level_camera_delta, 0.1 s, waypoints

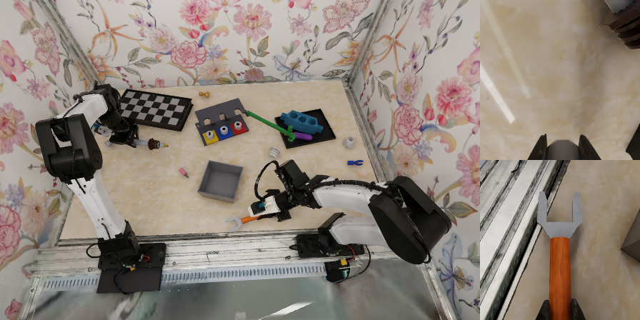R 42 799 288, -70 70 -14, -32 -14 94, 16. L -417 769 566, 9 99 10, 18 -12 98, 27. Camera 834, -2 85 53, 100 3 0

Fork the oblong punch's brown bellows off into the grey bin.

R498479505513500509484 L500500500500500500473
